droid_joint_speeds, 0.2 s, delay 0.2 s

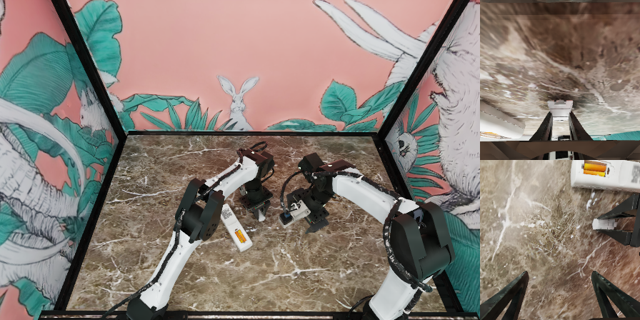R joints 25 101 77 -62 -15 -98, 289 -129 94, -6 26 -96, 85 52 9, 90. L joints -39 146 126 -78 19 -65, 342 -10 15, -29 -21 -94, 51 -86 3, 24. Camera -109 61 881, 63 0 -78, 1 -100 0

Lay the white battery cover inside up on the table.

[0.00, 0.00, 0.00, 0.00, 0.00, 0.00, 0.00, 0.00, 0.01, 0.02, -0.02, 0.01, -0.02, 0.79]
